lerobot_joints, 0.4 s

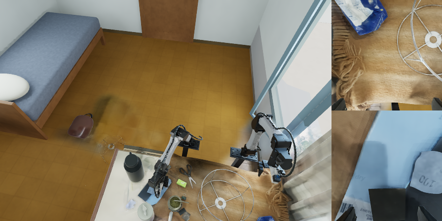R joints -20 116 84 -49 -4 -23, 392 -358 38, 17 2 -98, 6 -100 -1, 69. L joints 13 76 97 -84 6 12, 271 275 305, 47 0 -88, 0 -100 -1, 93. Camera 787 -227 1500, -58 -13 -81, -22 97 0
{"right_j1.pos": -19.8, "right_j2.pos": 115.6, "right_j3.pos": 84.0, "right_j4.pos": -49.2, "right_j5.pos": -4.4, "right_j6.pos": -22.7, "right_grip.pos": 74, "left_j1.pos": 13.1, "left_j2.pos": 75.8, "left_j3.pos": 97.3, "left_j4.pos": -83.8, "left_j5.pos": 5.8, "left_j6.pos": 11.8, "left_grip.pos": 100}

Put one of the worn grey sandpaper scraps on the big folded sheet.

{"right_j1.pos": -20.8, "right_j2.pos": 106.5, "right_j3.pos": 79.5, "right_j4.pos": -55.3, "right_j5.pos": -2.4, "right_j6.pos": -17.5, "right_grip.pos": 75, "left_j1.pos": 13.1, "left_j2.pos": 75.8, "left_j3.pos": 97.3, "left_j4.pos": -83.8, "left_j5.pos": 5.8, "left_j6.pos": 11.8, "left_grip.pos": 100}
